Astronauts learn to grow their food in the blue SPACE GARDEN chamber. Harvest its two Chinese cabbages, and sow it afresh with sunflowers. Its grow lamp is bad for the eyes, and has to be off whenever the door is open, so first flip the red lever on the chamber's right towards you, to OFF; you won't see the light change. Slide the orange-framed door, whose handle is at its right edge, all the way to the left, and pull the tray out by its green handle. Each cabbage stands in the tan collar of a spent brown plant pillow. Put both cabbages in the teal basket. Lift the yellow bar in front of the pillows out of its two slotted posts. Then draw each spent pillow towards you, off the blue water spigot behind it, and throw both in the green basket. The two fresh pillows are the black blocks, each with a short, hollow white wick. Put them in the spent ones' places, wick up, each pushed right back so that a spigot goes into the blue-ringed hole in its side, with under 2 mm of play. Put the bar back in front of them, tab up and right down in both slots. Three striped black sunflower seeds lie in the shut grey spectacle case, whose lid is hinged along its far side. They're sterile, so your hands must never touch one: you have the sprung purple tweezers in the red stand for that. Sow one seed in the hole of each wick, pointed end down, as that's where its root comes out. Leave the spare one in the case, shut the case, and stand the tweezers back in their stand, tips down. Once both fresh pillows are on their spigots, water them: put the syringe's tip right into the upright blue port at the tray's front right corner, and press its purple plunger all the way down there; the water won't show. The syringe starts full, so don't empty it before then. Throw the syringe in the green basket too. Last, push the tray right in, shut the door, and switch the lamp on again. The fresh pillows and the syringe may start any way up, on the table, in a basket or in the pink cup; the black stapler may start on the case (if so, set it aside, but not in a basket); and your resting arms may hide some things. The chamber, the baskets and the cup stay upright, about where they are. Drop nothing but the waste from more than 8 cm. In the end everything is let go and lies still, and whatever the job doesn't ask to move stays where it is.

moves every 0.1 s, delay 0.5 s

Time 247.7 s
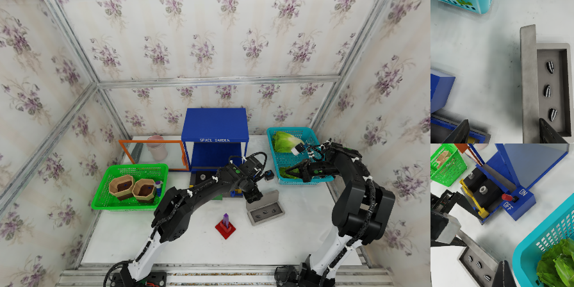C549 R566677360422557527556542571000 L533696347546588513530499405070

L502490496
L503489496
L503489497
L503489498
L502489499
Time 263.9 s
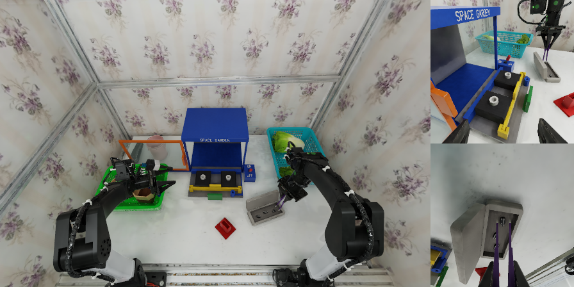C549 R559690335484598490550499413018 L444670355593517532533499406070

R498502498
R499502498
R499502498
R499500498
R499500498
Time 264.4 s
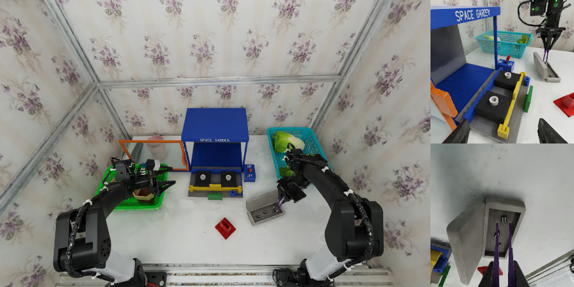C549 R558692334481598489547499412018 L444670355593517532533499406070

R499500497
R499500497
R499499498
R499498499
R499498500
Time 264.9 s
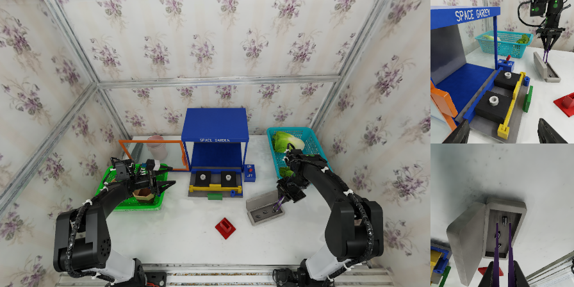C549 R558692335481598490547500412018 L444670355593517532533499406070

R499498500
R499498500
R499498500
hold
hold
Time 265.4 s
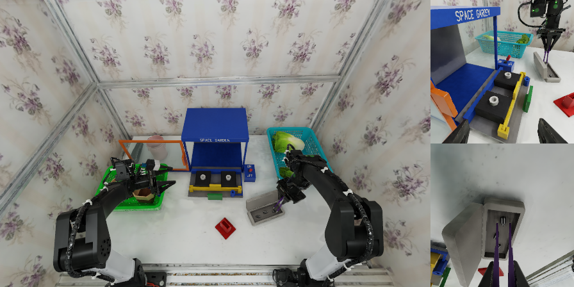C549 R558693334481598489546499411018 L444670355593517532533499406070

hold
hold
R499501500
R499502499
R498504499
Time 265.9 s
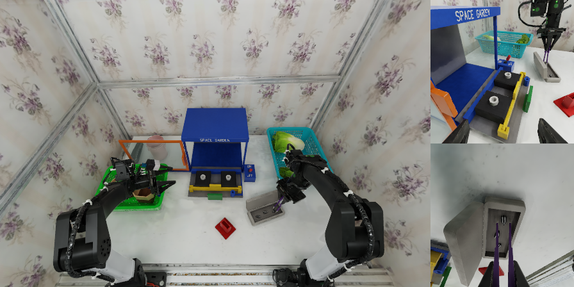C549 R558692334481598490546499411018 L444670355593517532533499406070

R498504499
R498505500
R499505501
R499504501
R500503502
R500502502
R500502502
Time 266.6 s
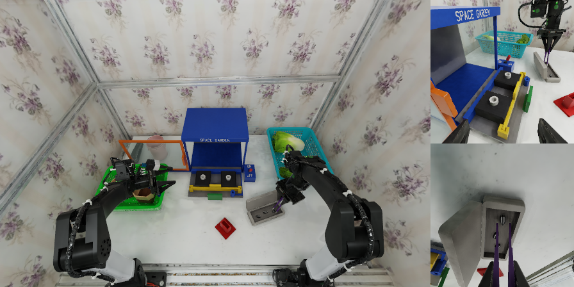C549 R557693333481598489546499411018 L444670355593517532533499406070

R500502502500500500494
R500502502500501500494
R500502502
R499502502
R499502502
R499502502
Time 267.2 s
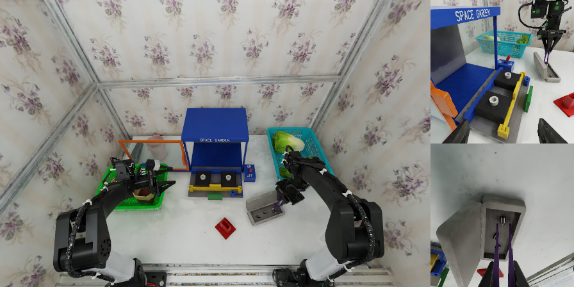C549 R557694333481598489546499411017 L444670355593517532533499406070

R500502502
R500502502
R500502501
R499502501
R500494502
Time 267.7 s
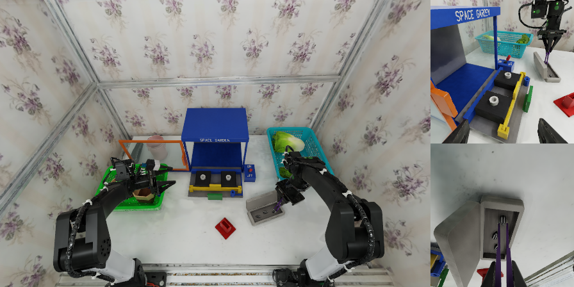C549 R557694333481598489545498411014 L444670355593517532533499406070

R500486502
R501475502
R502466501
R502472495
R503482489496499499500
R503490486495500499500
R503492488496500499500
R503492490497500499500
R503492491497500499500
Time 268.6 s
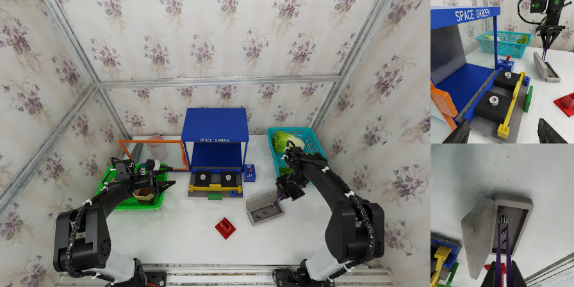C549 R557689337480598494545503411014 L444670355593517532533499406070

R503492493
R502493496
R502495497
R501497498
R501498500
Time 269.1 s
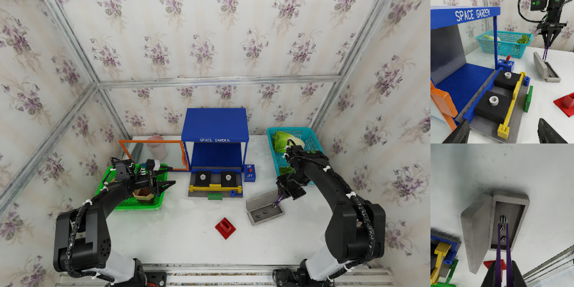C549 R557687335480598491545501411014 L444670355593517532533499406070

hold
hold
hold
R495495500504498496500
R490491498508496493500
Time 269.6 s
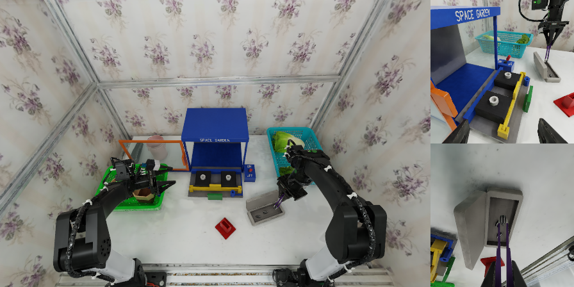C549 R557685334481597489545499411014 L444670355593517532533499406070

R483484497513495488500
R480482496516495485500
R481485496516496483500
R483489498516498482500
R483492501516499481500
R482493505518500480500
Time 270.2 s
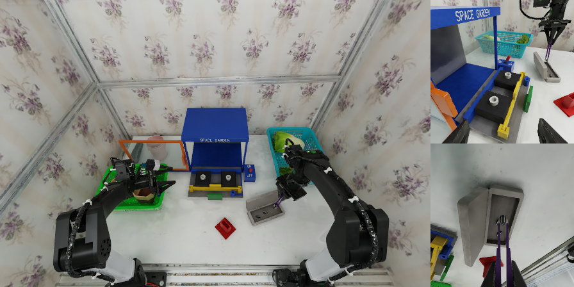C549 R555683333484599493549502413014 L444670355593517532533499406070

R481494509519500480500
R481492512521500481500
R479492517523500481500
R476493522523500481500
R472498526523500481500
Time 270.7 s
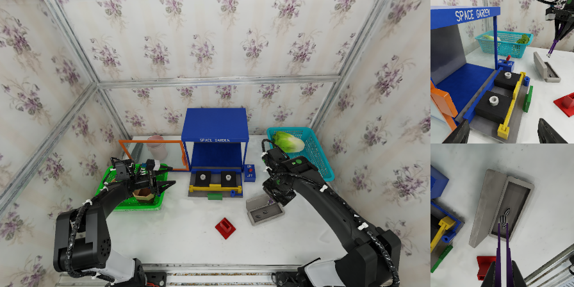C549 R543674329503599512561508421014 L444670355593517532533499406070

R470501528523499481500
R468503530524498481500
R466503531525498482500
R465505533525498482500
R465506534525497483500
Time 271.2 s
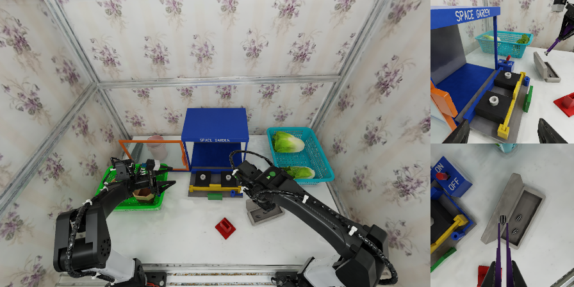C549 R532672330523591534571508430014 L444670355593517532533499406070

R475504528520498487500
R475505527520498488500
R471505528520497487500
R472506525518497488500
R469511525518496487500
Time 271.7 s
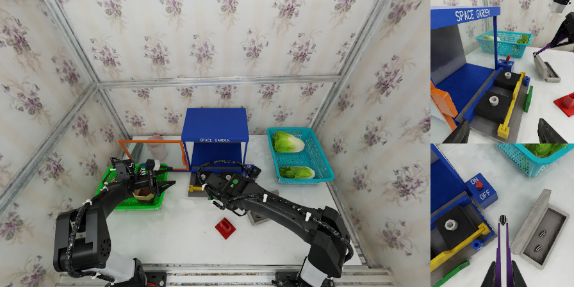C549 R518674338539574555578506438014 L444670355593517532533499406070

R472510524517496487500
R472508524517496487500
R477512520515496488500
R482513515512497490500
R487513512510498492500
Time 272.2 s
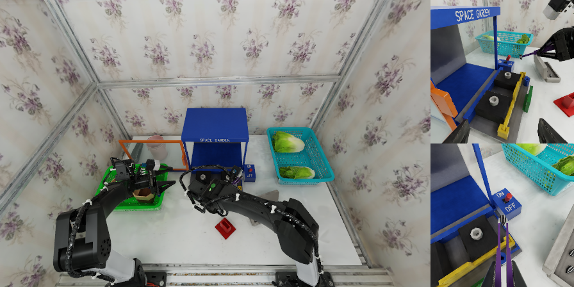C549 R507678347544557569582505443014 L444670355593517532533499406070

R488512510509498493500
R490509508508499494500
R493510506506499495500
R495512504505499496500
R497514503505499496500
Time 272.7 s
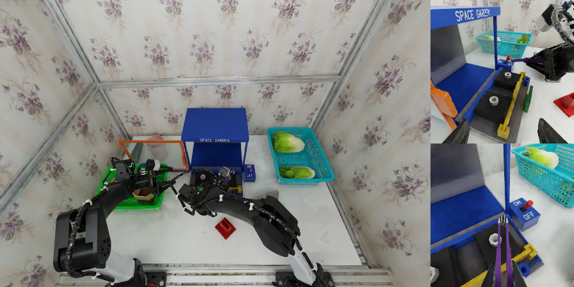C549 R499682353546543578585503447014 L444670355593517532533499406070

R498517502504499495500
R499519501503500495500
R499517501503500495500
R500515500503500495500
R500512500503500495500
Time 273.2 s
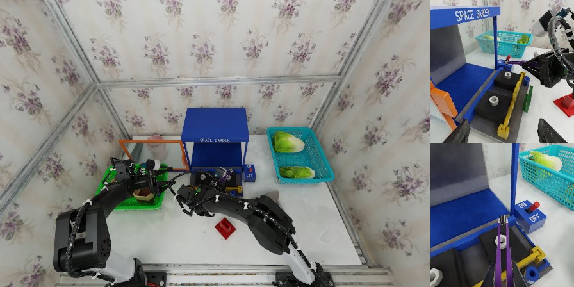C549 R497684355546539580586503449014 L444670355593517532533499406070

R500512500503500495500
R500512500503500495500
R500512501503500495500
R500510500503500496500
R501506500502500498500
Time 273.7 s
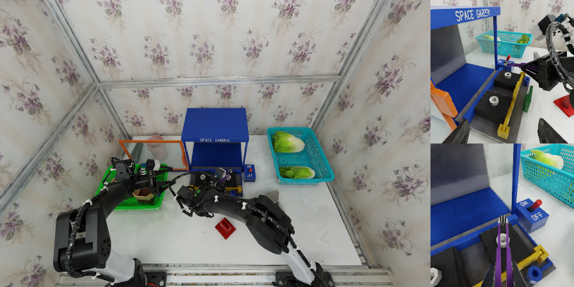C549 R496686356546538580586503449014 L444670355593517532533499406070

hold
hold
hold
hold
hold
hold
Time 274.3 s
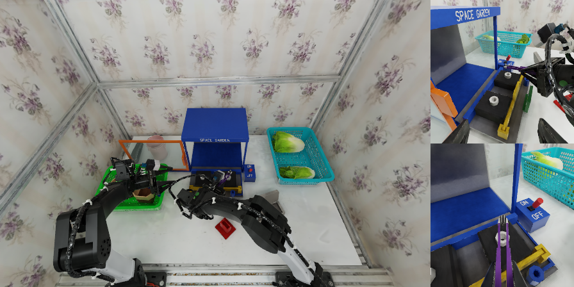C549 R496689356547535581586501449014 L444670355593517532533499406070

R499503497
R497505495
R497506495
R497507495
R497509495499500498500
R497509495
R496509495
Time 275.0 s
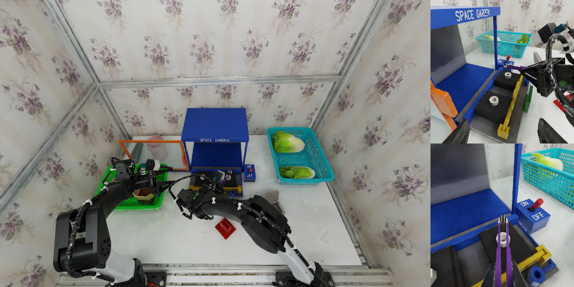C549 R496689356547534581586503449014 L444670355593517532533499406070

R496507496500501499500
R496503498
R498500499
hold
hold
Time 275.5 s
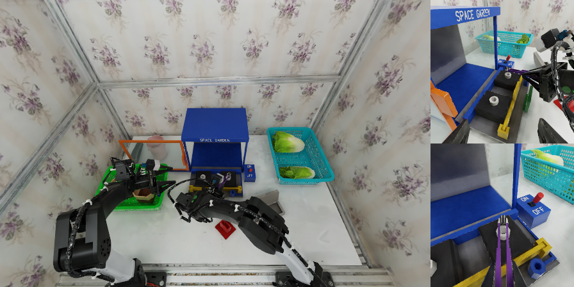C549 R495692354547534582586502449014 L444670355593517532533499406070

R499498500
R499498500
hold
hold
hold
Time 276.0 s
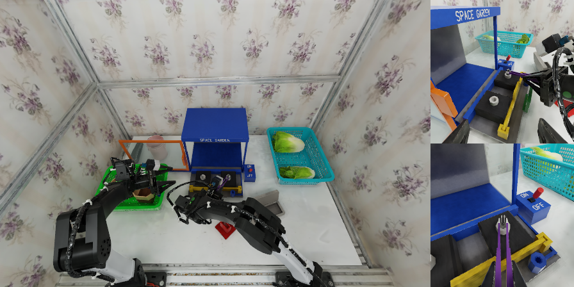C549 R494693353548534581586503448014 L444670355593517532533499406070

hold
hold
hold
hold
R499501500
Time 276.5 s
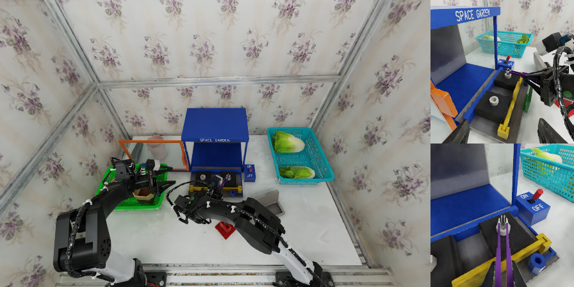C549 R494693353548533581586502448014 L444670355593517532533499406070

R499503500
R499504500
R499505500
R499506500
R499507500
R499506500
R499504500
R499503500
R500502500
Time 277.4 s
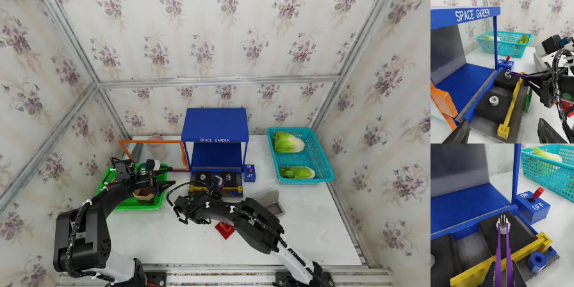C549 R494694353548533581586501448014 L444670355593517532533499406070

R500502500
R500502500
R500502500
R501502500
R501502500
R501502499
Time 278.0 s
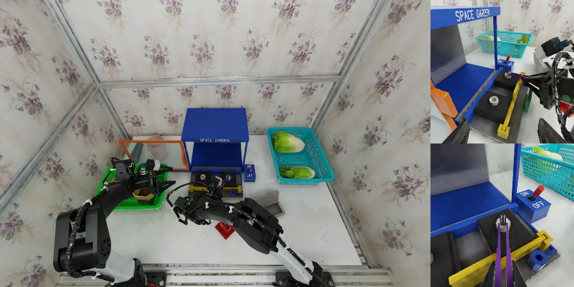C549 R494695353548533581586501448014 L444670355593517532533499406070

hold
hold
hold
hold
R501501500500500499504
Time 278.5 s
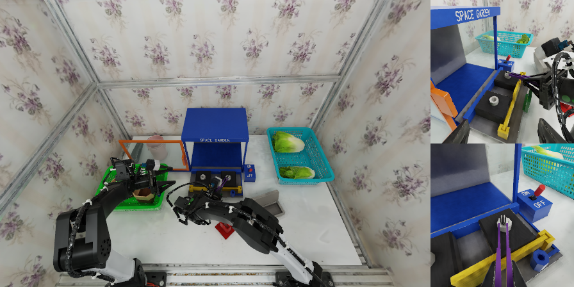C549 R493695353548533581586503448014 L444670355593517532533499406070

hold
hold
hold
hold
hold
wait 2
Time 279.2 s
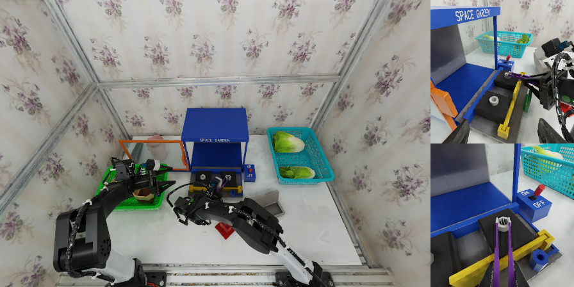C549 R494695353548533581586502448017 L444670355593517532533499406070

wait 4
R499493498
R497487495
R497476491499498500500
R497467487498497500500
R509462482494492497500
R520455478491488496500
R526454477487484496500
R521458481486482497500
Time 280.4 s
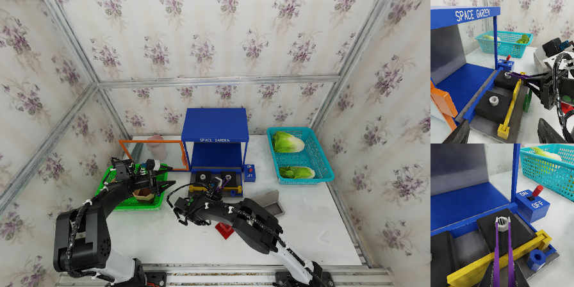C549 R494695352548532581586500449017 L444670355593517532533499406070

R514471485484480496500
R511482486483478494500
R509488488482477493500
R508487489482477494500
R508486491482477495500
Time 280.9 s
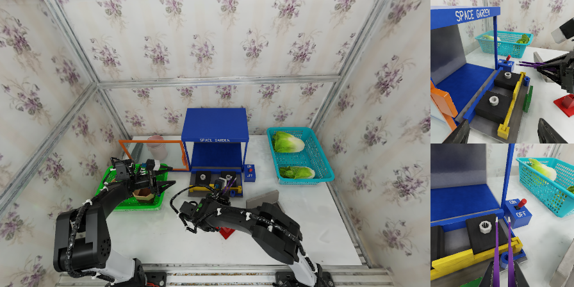C549 R502684344543535583590487459017 L444670355593517532533499406070

R509486492482477495500
R510488491482477494500
R509490490482476494500
R509491489482476494500
R510493489482476493500
